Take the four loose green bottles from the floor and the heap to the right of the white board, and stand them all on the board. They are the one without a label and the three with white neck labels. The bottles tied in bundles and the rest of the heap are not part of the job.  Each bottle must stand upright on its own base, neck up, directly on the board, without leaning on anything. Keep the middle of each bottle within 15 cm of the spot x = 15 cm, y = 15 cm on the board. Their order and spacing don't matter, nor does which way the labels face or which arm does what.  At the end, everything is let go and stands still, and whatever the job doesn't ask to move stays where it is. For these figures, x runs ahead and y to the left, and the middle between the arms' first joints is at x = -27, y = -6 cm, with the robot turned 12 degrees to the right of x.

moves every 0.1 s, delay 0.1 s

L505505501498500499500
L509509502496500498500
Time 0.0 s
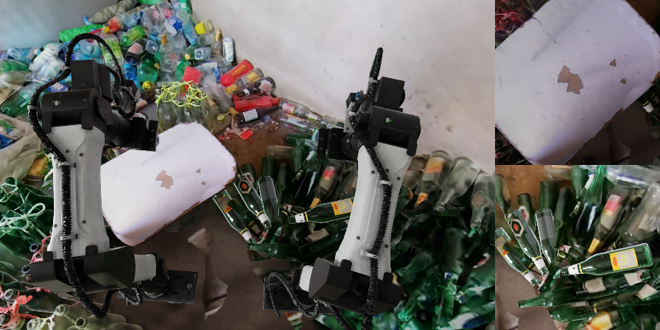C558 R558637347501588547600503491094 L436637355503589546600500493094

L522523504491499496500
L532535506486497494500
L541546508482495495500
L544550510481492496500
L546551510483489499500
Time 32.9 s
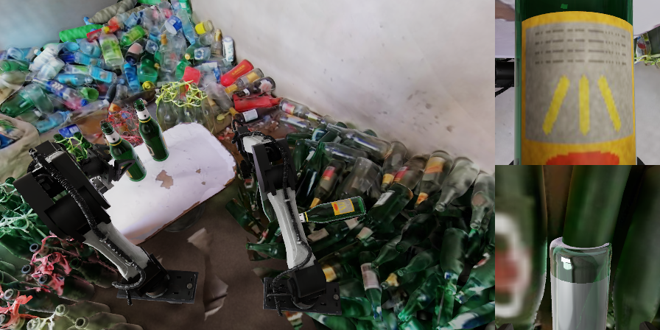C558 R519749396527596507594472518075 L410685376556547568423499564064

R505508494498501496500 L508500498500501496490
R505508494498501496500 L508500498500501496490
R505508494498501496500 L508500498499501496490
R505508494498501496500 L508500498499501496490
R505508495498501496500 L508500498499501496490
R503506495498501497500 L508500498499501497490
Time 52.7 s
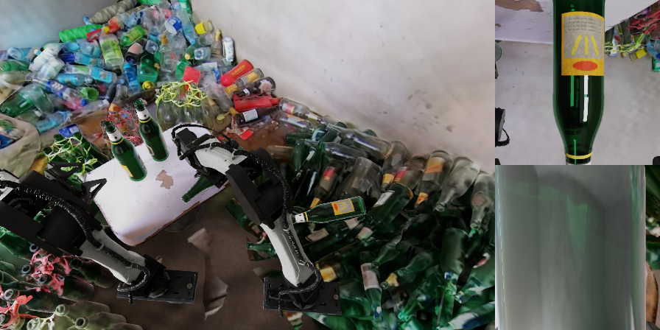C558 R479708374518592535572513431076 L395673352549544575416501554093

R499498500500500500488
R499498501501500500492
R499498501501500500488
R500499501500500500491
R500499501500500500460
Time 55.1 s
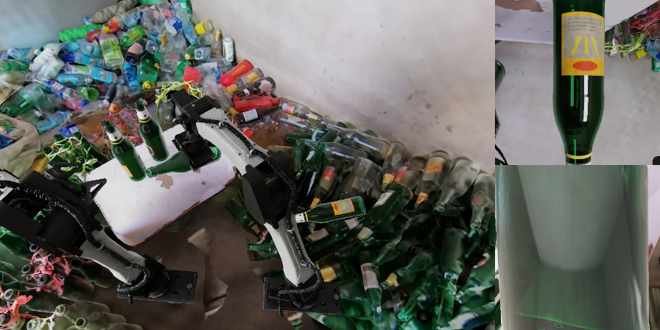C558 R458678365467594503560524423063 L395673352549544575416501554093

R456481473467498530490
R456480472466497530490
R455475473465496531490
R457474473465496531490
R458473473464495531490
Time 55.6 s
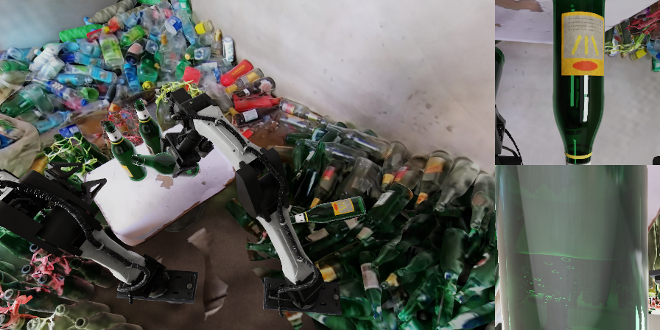C558 R444675358442578475555515418063 L395673352549544575416501554093

R461479473464495530490
R462484475464494530490
R470494480470495526490
R474504484476496523490
R482508488483497518490
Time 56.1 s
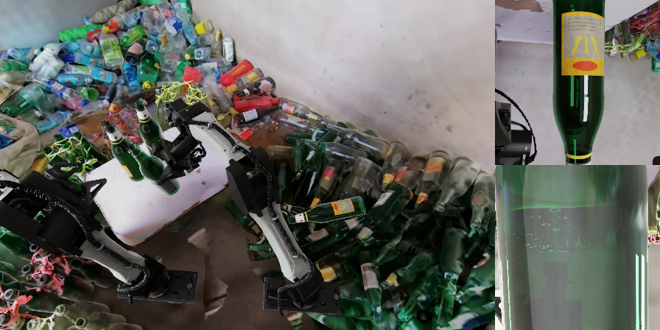C558 R435677352429553454555501417063 L395673352549544575416501554093

R486509493487497515490
R488505496490498514490
R489504496491498514490
R491502495490498513490
R492501495491498511490
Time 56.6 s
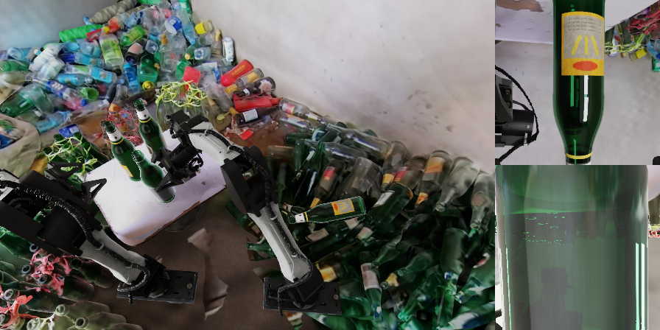C558 R433685351426547451556500417063 L395673352549544575416501554093

R494501495491498509490
R495501495491498508490
R496501495492498507490
R496501495492498507490
R496501495491498507490
R496501495491498507490
R496501495491498507490
R496501495491498507490
R496501495491498507490
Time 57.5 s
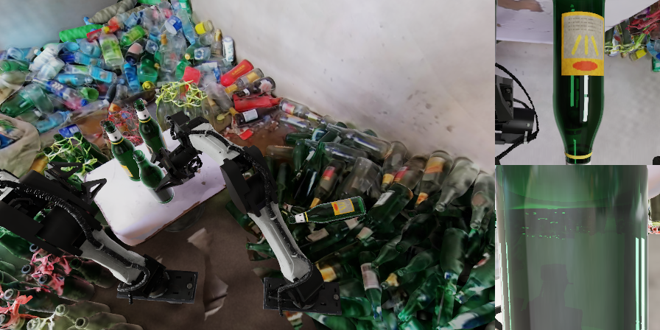C558 R432685350425543450556501417063 L395673352549544575416501554094

R496501496492498506490
R497501497494499505490
R498500499497499504490
R498501499498499503490
R499501499498499503490
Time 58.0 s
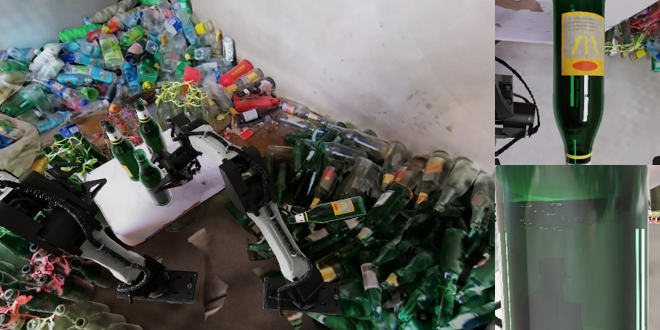C558 R431685350424538447557499418063 L395673352549544575416501554094

R499501499498499503490
R499501499498499503490
R499501499498499503490
R499501499498499503490
hold
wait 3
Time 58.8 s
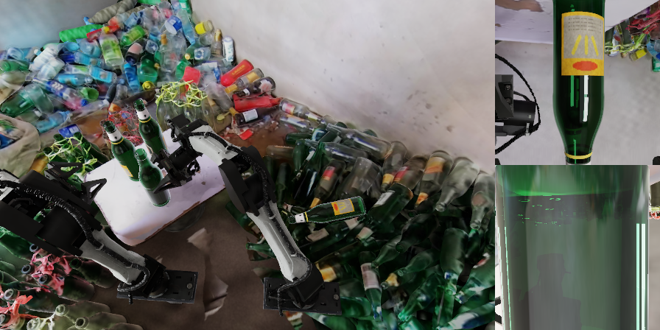C558 R431684349423535446557499418063 L395673352549544575416501554094

hold
hold
hold
R500501501500501499508
R500500501
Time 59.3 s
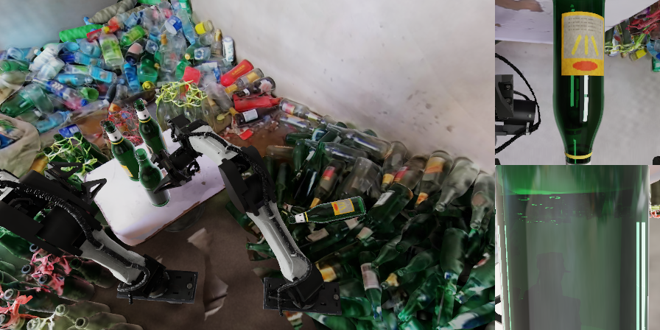C558 R431684349423534446557500418063 L395673352549544575416501554094

R500500500500501499532
R501500500500501499531
R501500499499501498518
R502500498498501497500
R502499498498501497500
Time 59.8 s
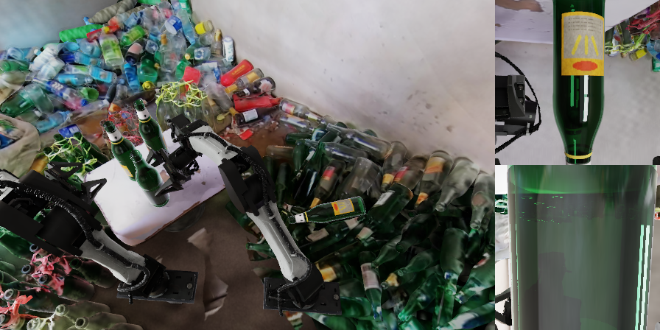C558 R430684350423534446557502418093 L395673352549544575416501554094

R502500499498501497500
R505499501498500497500
R507498503498500497500
R513493506499500497500
R518487508
R527480515498502498500
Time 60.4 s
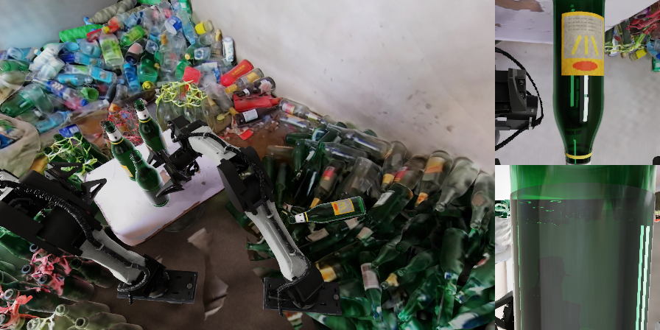C558 R430687350423534445558501419093 L395673352549544575416501554094

R533478520498503498500
R542477522497506496500
R548475522496507495500
R558478519498509489500
R566476517502509484500
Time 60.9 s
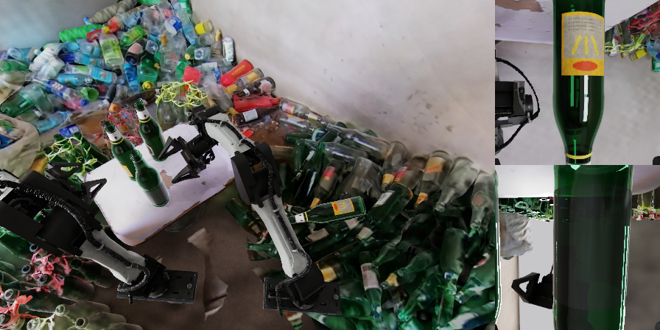C558 R442682360420534451553503416093 L395673352549544575416501554094

R574480510506508477500
R579478502510506473500
R582482494512504469500
R582488490513503465500
R583496487512502462500
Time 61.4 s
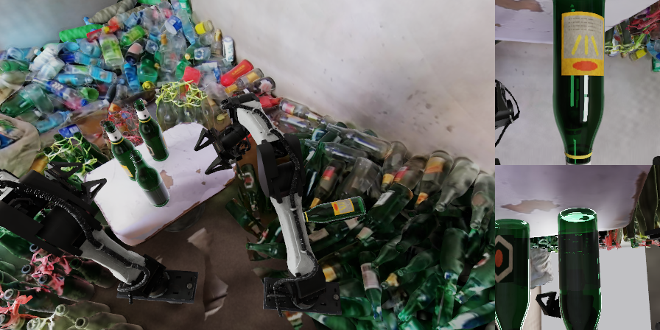C558 R470682368426557464541497409093 L395673352549544575416501554094

R585501486512502461500
R586504486512502460500
R587504487513502459500
R586503490515501459500
R586503492516501459500
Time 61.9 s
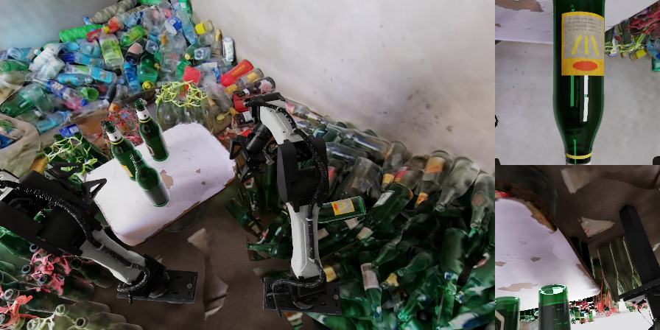C558 R498688364455585472536489407093 L395673352549544575416501554094

R587503493515502459500
R588502494515503458500
R589502495515503458500
R589501495515504457500
R590500495515504457487
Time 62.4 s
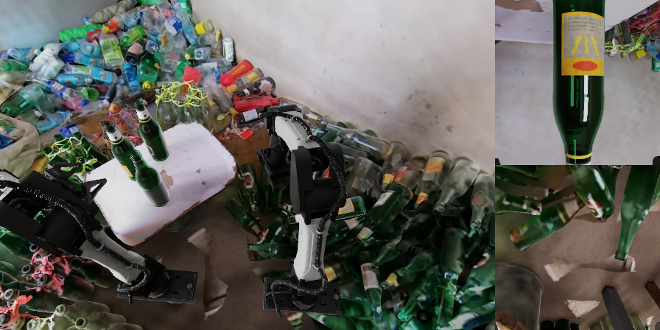C558 R525696358495598481531483406093 L395673352549544575416501554094

R590498496515505456487
R590499496515505456492
R589499497515506455500
R581501499514505459500
R573502502514505463500
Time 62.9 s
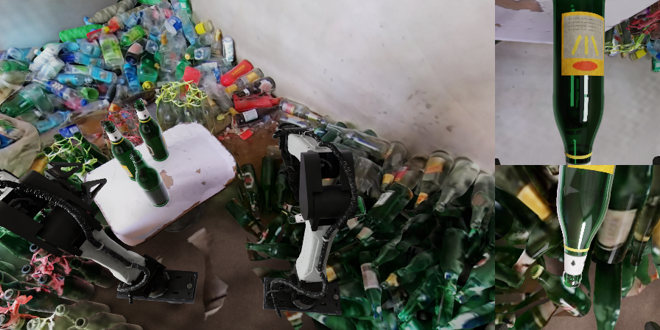C558 R553706352536592485520477405081 L395673352549544575416501554094

R556502506513504471500
R543505507510502478500
R530504507507501483500
R523502504505501487500
R518495501504500489500
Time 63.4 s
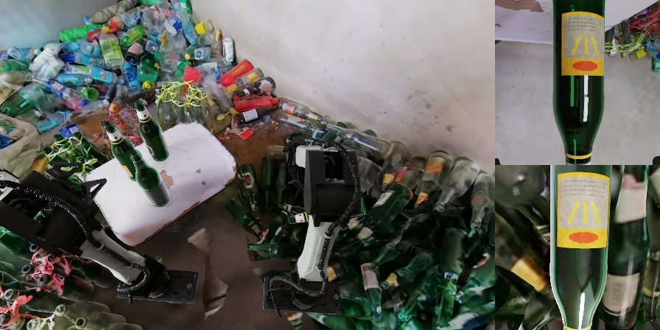C558 R567713352554584491512482402081 L395673352549544575416501554094

R516490499503500490500
R515488497501500490500
R515487497501501490500
R514487496500501490500
R514487495500501490500
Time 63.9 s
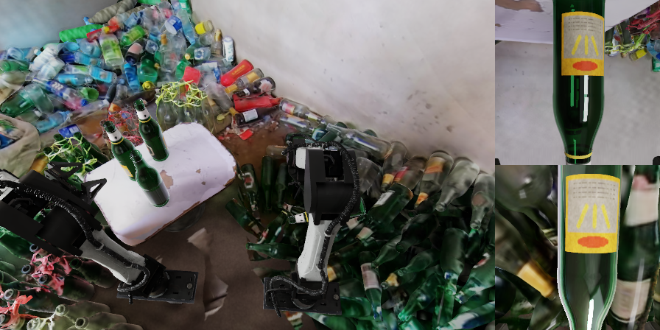C558 R567715354555583493512484402081 L395673352549544575416501554094

R514487495500501490500
R514486495500501490500
R514486496500501490500
R514487495500501490500
R514486496500501490500
R514487495500501490500
R514486496501501490500
R514486496500501490500
R514487495500501490500
R514487495500501490500
R514486496500501490500
R514487496500501491500
R514487495500501491500
R514487496501501491500
R514487496500501491500
R513487495500501491500
R513486495500501491500
R513486495500501491500
R513487495500501491500
R518491495500501490500
R522495494500501489500
R529505493500501488500
R533513491500501487500
R535518492500501487500
R535519496501501487500
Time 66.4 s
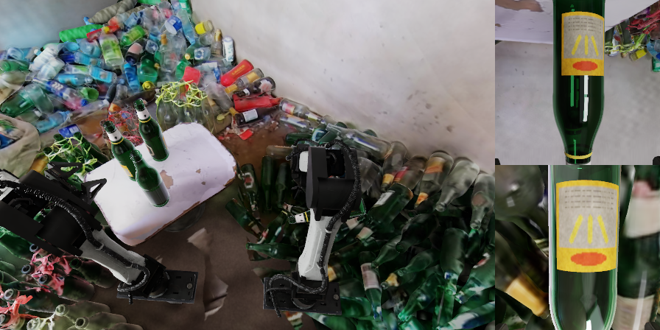C558 R572721352556582491510482402081 L395673352549544575416501554094

R531516499503500488500
R528513500503500489500
R525508499503499489500
R523506500503500490500
R521503498502500490500
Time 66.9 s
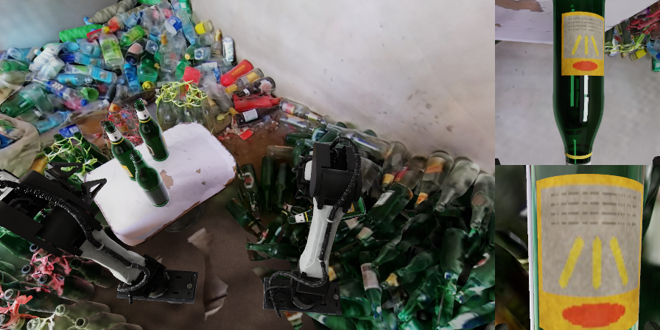C558 R579733350558581491510482402081 L395673352549544575416501554094

R520501498501500490500
R518497497501501490500
R517494496501501490500
R515491496501501490500
R515489496500501490500
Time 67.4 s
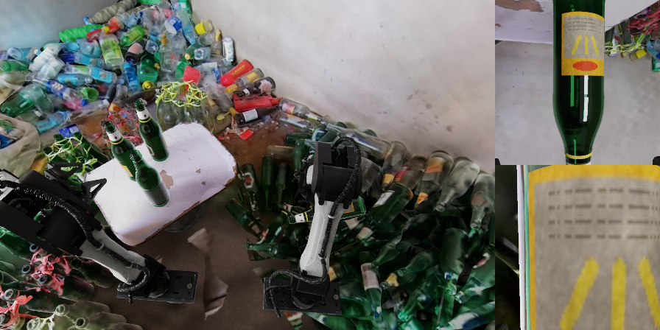C558 R581738350558581493511484402081 L395673352549544575416501554094

R514489496500501490500
R514488496500502491500
R513487496500502491500
R513487496500502491500
R513487496500502491500
R513487496500502491500
R513487496500502491500
R513487497500502491500
R513487496500502491500
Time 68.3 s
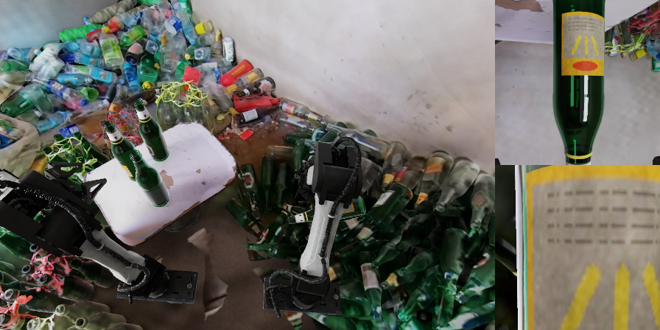C558 R582738350559581493511483402081 L395673352549544575416501554094

R511488497500502491500
R511488496500501492500
R510488496500501492500
R510488496500501492500
R510488496500502492500
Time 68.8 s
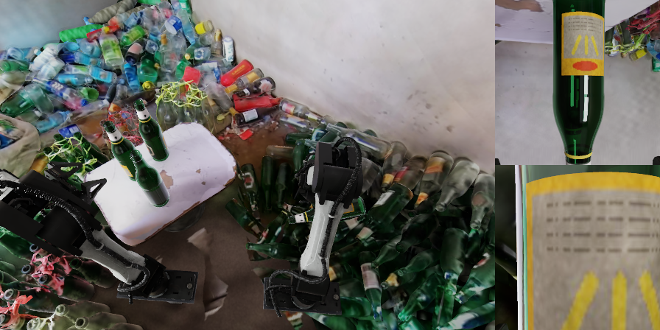C558 R582738350560580493511484402081 L395673352549544575416501554094

R510488496500502492500
R510488496500502492500
R510488496500502492500
R509489496500502493500
R509489496500502493500
R509489496500501493500
R508490496499501493500
R508490496500501494500
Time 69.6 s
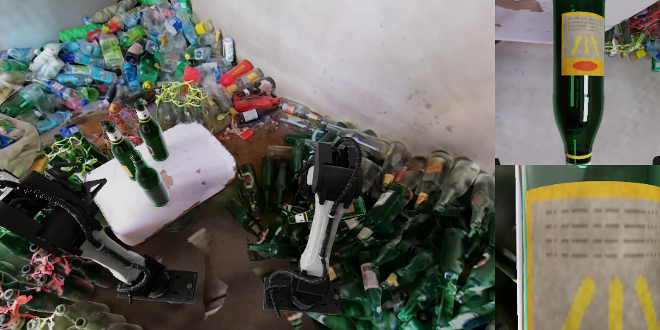C558 R583738350561579493511484402081 L395673352549544575416501554094

R507490496500501494500
R507490496499501494500
R507490496499501494500
R507490495499501494490
R507490494499501494490
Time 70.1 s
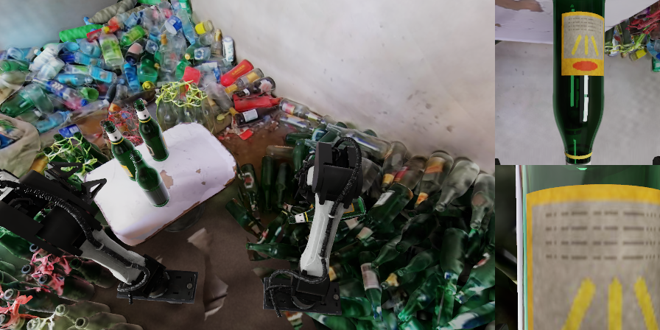C558 R583738350561579493510484402079 L395673352549544575416501554094

R507490495500501495487
R507490497501501495492
R507490498501501496487
R507490497500501496489
R507490496499501495460
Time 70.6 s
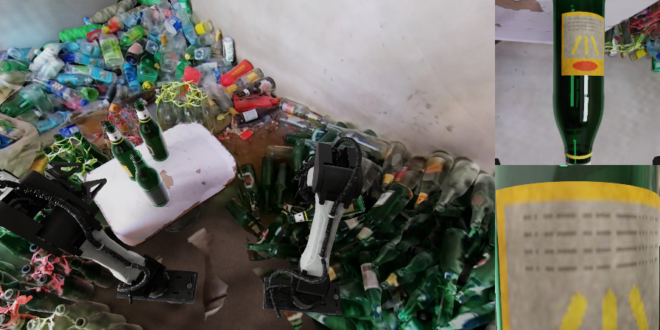C558 R583738350562578494510484402063 L395673352549544575416501554094

R507490496499501495460
R507490495499501495460
R507490495499501495490
R507490495499501495490
R508483495499501495490
R509478495499501495490
R507465496499501496490
R504453496499501496490
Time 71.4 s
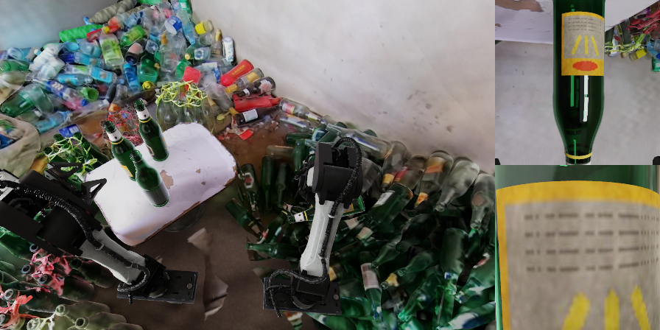C558 R583738350561579494510484402062 L395673352549544575416501554094

R491439500499499501490
R478431503499497505490
R461434509499496512490
R448438517501495517490
R440444519502496520490
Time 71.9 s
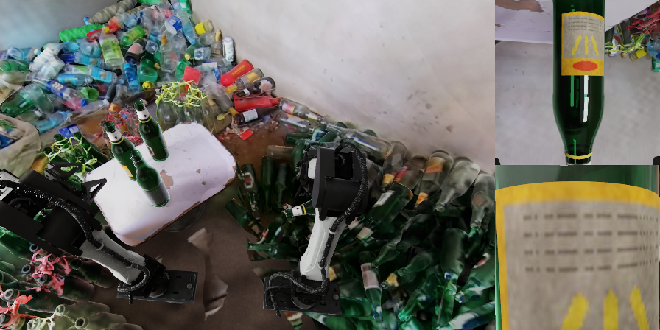C558 R576722351553584495516484403061 L395673352549544575416501554094

R437447514502498523490
R434450509500500524490
R432450508500501525490
R431450508500501526490
R429449507500502526490
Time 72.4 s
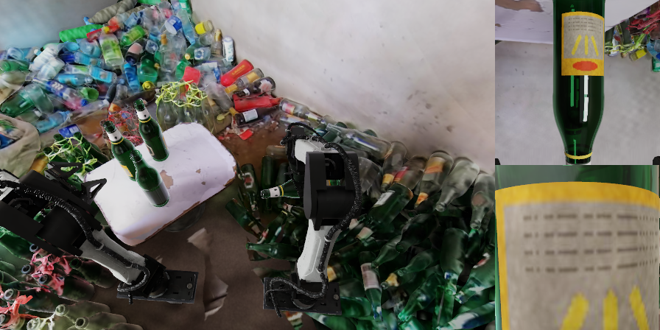C558 R552710360527596498526491404061 L395673352549544575416501554094

R428448505499503527490
R427449504498503528490
R426451502496503528490
R426454499493503529490
R424459497491503529490
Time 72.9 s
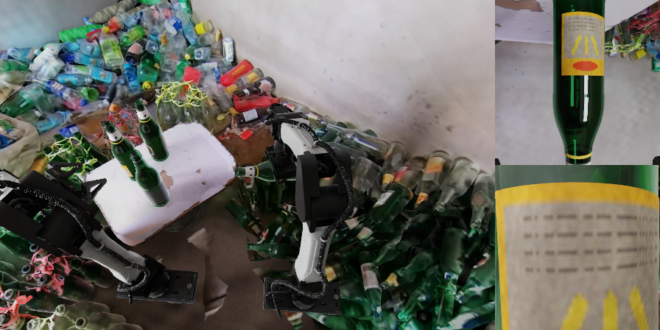C558 R526696367495600501528502404061 L395673352549544575416501554094

R423462496489502529490
R422461495488502530490
R420459495487502531490
R419457495487502532490
R418456493486501533490
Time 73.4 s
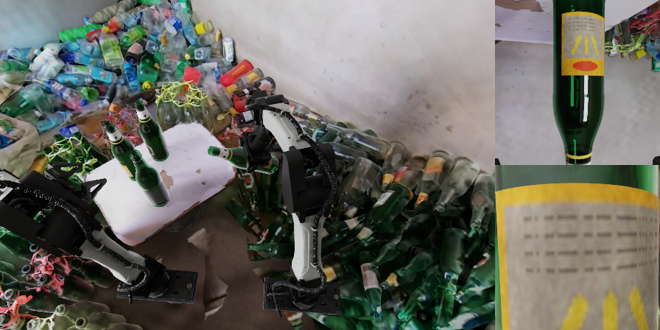C558 R500687371465594493528503404061 L395673352549544575416501554094

R416456492484500534490
R415456491483499535490
R414457491482497537490
R414458490481496539490
R419463489481495539490
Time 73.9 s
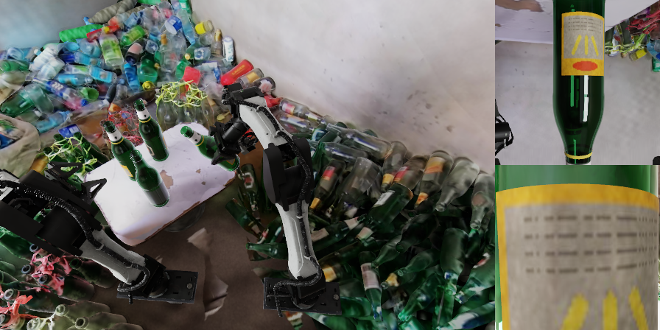C558 R472681374437576481531502405061 L395673352549544575416501554094

R424467488482494538490
R441476491486495533490
R455482495491496528490
R472484498495498522490
R482487498497498518490
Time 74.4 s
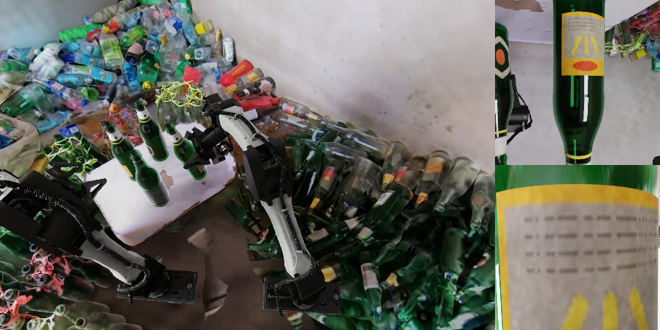C558 R451686372422553468536496407061 L395673352549544575416501554094

R488490497497499515490
R490495497497499511490
R492498497497499508490
R494502498498499505490
R495502497498500504490
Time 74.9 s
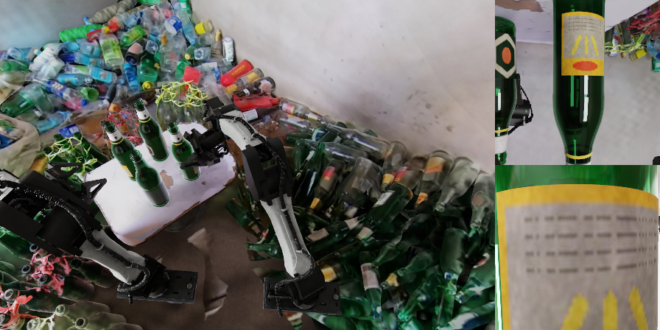C558 R449686372417544466537499407061 L395673352549544575416501554094

R496501497498500503490
R496501497
R497501498
R498501497
R498501497
R498501497
R498501497
R498501497
R498501497
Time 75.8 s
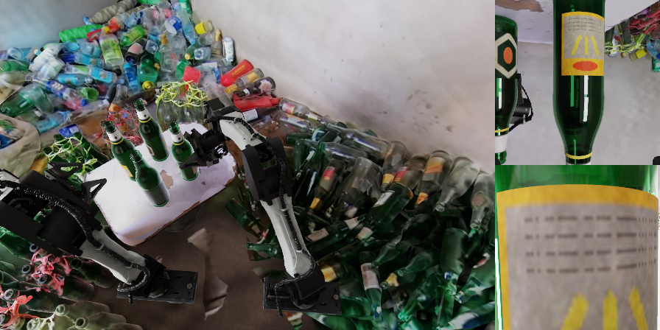C558 R448686373415541466537499407061 L395673352549544575416501554094

R498501497
R498501497
R498501497
R499501497
R499501498500499499514
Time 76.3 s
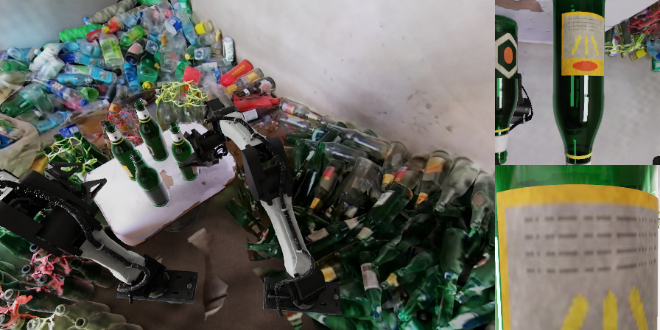C558 R448686373415540466536499407061 L395673352549544575416501554094

R500500499
R500500500500499499533
R499497499499499501521
R498496498499499502511
R498495498498499502500
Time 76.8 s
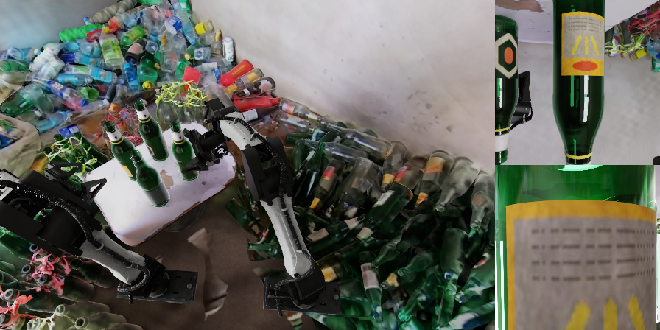C558 R449687373416543467536499407093 L395673352549544575416501554094

R498495498498499502500
R498495498498499502500
R501494499498498502500
R505492501498498503500
R513489505498498503500
R520486506498499502500
R530482511497501503500
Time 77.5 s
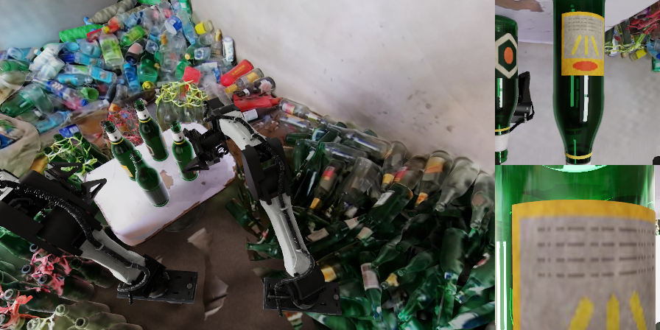C558 R450687374417543466538500407093 L395673352549544575416501554094

R537479514497503503500
R543476514496505503500
R545474511496507503500
R540472504496507503500
R535467498497507503500
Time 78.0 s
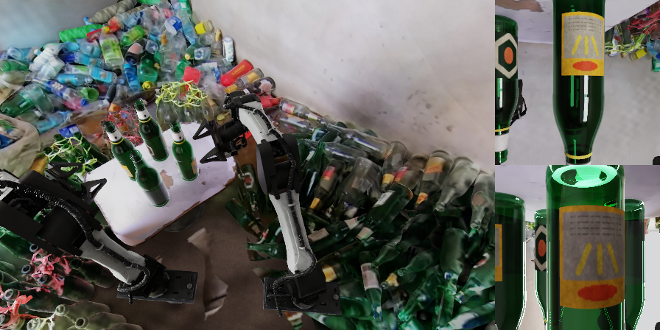C558 R463684380415544472532500405093 L395673352549544575416501554094

R524461493499505504500
R516457493502504505500
R508462494503502505500
R504470495502501505500
R501475497502500505500
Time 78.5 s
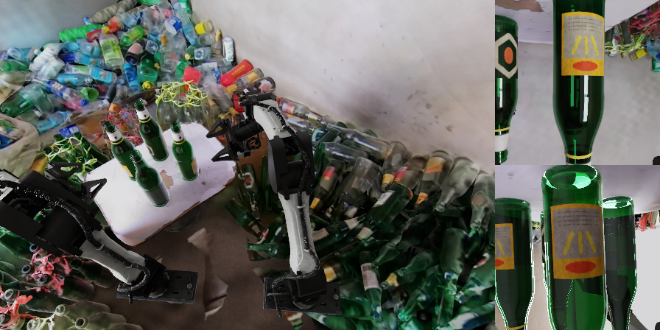C558 R474680380413544476524496403093 L395673352549544575416501554094

R500476497502500505500
R501476497502500505500
R501476497501500505500
R501476497501500505500
R501476497501500505500
R501476497501500505500
R501476497501500504500
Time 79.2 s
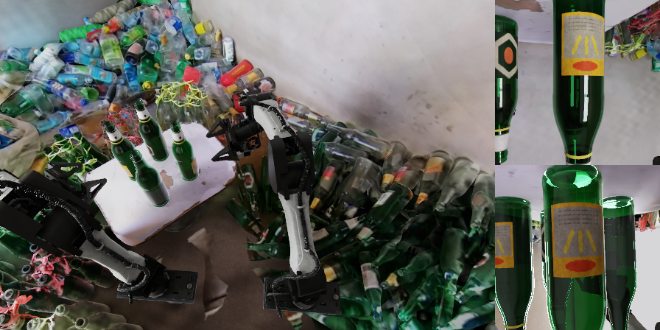C558 R474680380413544476525497403093 L395673352549544575416501554094

R500476497501501504500
R500476497501501504500
R500476497501501504500
R500476497501500505500
R500476497501500505500
R500475497501501505500
R501475497501501504500
R500476497501501504500
R500475498501500505500
R500475498501501505500
R500475498501501505500
R500475498501501505500
R500475498502500505500
R500475498502500505500
R500475498501501505500
R500475498501501505500
R500475498501501505500
R500475498501501505500
R500475498501500505500
R500476498501500504500
R501477498501501504500
